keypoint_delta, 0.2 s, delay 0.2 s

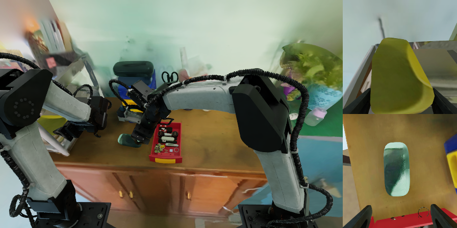R -124 487 363, -43 90 11, 24 0 97, 81. L -457 477 407, -97 21 14, 14 0 99, 82. Camera 564, -1 72 70, 100 1 0

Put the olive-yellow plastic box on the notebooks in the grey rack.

R495503500499497500493499492 L500499499492497458504496538
